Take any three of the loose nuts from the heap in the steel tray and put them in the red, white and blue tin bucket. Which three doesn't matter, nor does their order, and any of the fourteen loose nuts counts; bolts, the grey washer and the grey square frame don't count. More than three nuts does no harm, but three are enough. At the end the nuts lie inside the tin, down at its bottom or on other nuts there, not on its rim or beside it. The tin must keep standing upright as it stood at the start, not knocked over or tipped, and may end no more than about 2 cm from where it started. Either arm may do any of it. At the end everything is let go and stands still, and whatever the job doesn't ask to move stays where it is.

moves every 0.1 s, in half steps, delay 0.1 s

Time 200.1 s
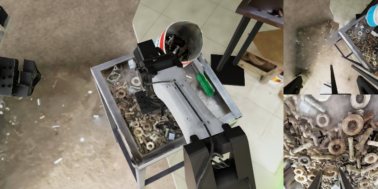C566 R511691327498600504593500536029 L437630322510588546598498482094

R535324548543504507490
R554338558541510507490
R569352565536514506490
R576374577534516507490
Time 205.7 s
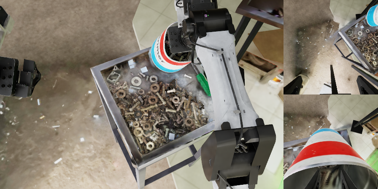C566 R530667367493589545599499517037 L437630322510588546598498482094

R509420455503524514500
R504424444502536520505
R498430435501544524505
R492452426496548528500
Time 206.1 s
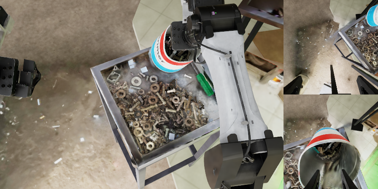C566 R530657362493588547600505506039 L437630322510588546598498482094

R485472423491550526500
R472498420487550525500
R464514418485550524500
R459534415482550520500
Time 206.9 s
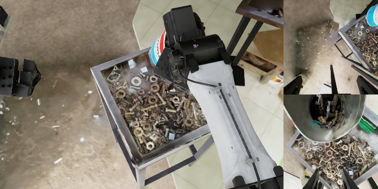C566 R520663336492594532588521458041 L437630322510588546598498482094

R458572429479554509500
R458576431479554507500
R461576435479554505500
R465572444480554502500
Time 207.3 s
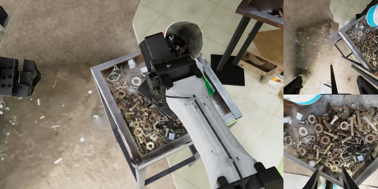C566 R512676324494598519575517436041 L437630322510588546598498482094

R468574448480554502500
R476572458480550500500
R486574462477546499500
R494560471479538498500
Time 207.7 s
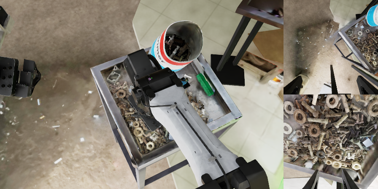C566 R506685318495599512556513418041 L437630322510588546598498482094

R501550475483532498500
R503534477487520497500
R505528478489510496500
R507524478490504494500
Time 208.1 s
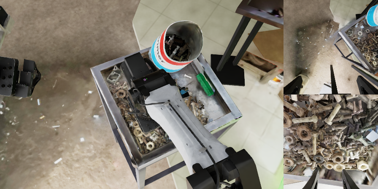C566 R504689318494599509543510410041 L437630322510588546598498482094

R507522478490502494500
R509522477490500494500
R509522477490500492500
R509522477490498492500
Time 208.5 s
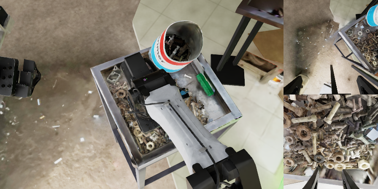C566 R504689318494599509541511410041 L437630322510588546598498482094

R509522477490498492500
R509522477490498492500
R509522477490498492500
R509522477492498492500
R509522477492498492500
R509520477492498492500
R509520477492498492500
R509520477492498492500
R509520477490498492500
R512520479492498492500
R512520479492498492500
R512520479492498492500
R509520477492498492500
R512520479492498492500
R510516481492498493500
R509514484492498493500
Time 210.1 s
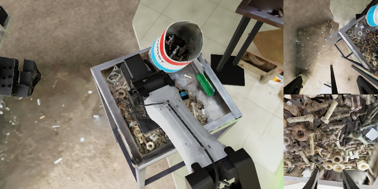C566 R504690317494600508541510409041 L437630322510588546598498482094

R509514484492498493500
R509514484492498493500
R509514484492498493500
R509514484494498493500
R509512486494498493500
R508508488495500495500
R508506490
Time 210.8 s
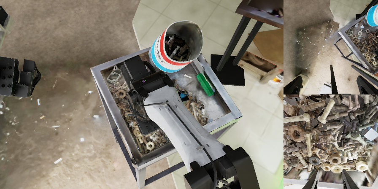C566 R504692316495600506542508409041 L437630322510588546598498482094

R507504492
R507504492
R507504492
R513516493494500493500
R521528493490500492500
R519536494490500492500
R517536494490498492500
R513528495492498493500
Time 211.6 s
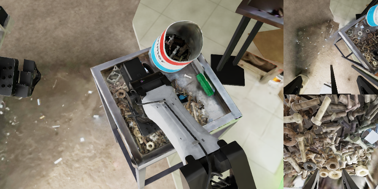C566 R505695315497600502542503409041 L437630322510588546598498482094

R514524497492498493500
R512522499494498493500
R510520500495500495500
R511518502495500495500
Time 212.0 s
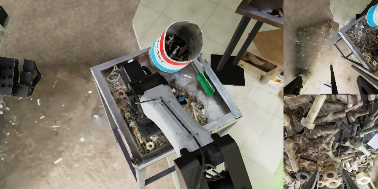C566 R505699314499600499542499409041 L437630322510588546598498482094

R511522502494500493500
R511522502495500495460
R511522502497500495460
R515522493492500493476
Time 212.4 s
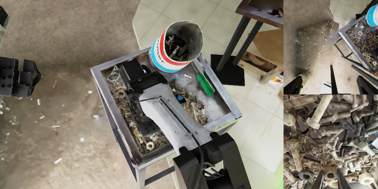C566 R504699316498600499542500409024 L437630322510588546598498482094

R515522493492500493476
R515522493492500493476
R517508494496494493490
R518494496501488494490
R523466503507480492490
R531440512515474493490
R543402527523466493490
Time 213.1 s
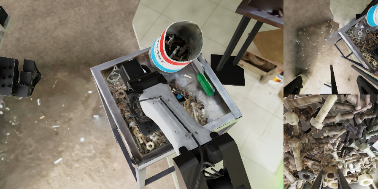C566 R505699316499600499547500412024 L437630322510588546598498482094

R551368544534462495490
R556348559538458494490
R558344567541454491490
R561354571538452488490
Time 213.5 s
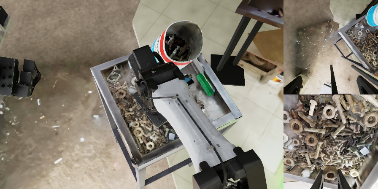C566 R511683322499599513561511422024 L437630322510588546598498482094

R562362568535452484490
R562372577535452482490
R561378583535452480490
R557400594530450477490
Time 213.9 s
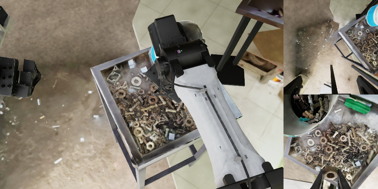C566 R519664335498595530576521439024 L437630322510588546598498482094

R556428604525450472490
R550468608518452469490
R547492604514454468490
R538504590510460473490
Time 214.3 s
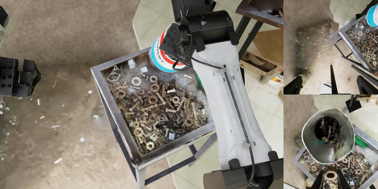C566 R527653352499590543589520460024 L437630322510588546598498482094

R531504577511466477490
R522498544509478484490
R513488522508486488490
R508480510507492492490
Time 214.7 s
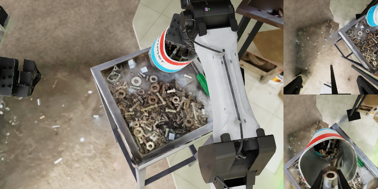C566 R531657363501590544596512474024 L437630322510588546598498482094

R509478512509496496490
R509480512508498498490
R508486510508500498490
R506486511508500498490
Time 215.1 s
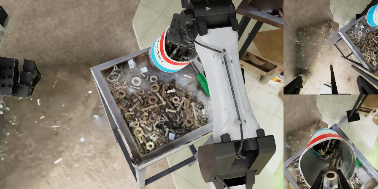C566 R531656363501589545597510476024 L437630322510588546598498482094

R506486511508500498490
R509486512508500498490
R509486512508500498490
R507486513508500498490
R506486511508500498490
R507484513508500498490
R509484512508500498490
R509484512508500498490
R506484511508500498490
R506486511508500498490
R506486511508500498490
R509486512508500498490
R509486512508500498490
R509486512508500498490
R506484511508500498490
R506484511508500498490
R505486511508500498490
R505486511508500498490
R502508520507500503490
R502532528506500509490
R498554535506498511490
R495560542507498515490
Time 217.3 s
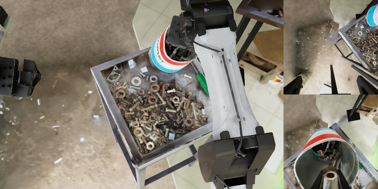C566 R531661363501590543596510476024 L437630322510588546598498482094

R492540547513498512490
R489528552516498509490
R489526543514498507490
R491526535510500506490
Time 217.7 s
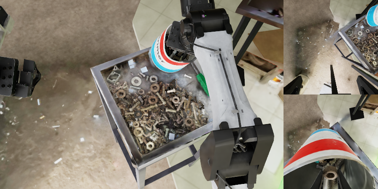C566 R531670367498590544596514476024 L437630322510588546598498482094

R495516526507500505514
R496506521507500505507
R498500517507500503506
R497498513505500503500
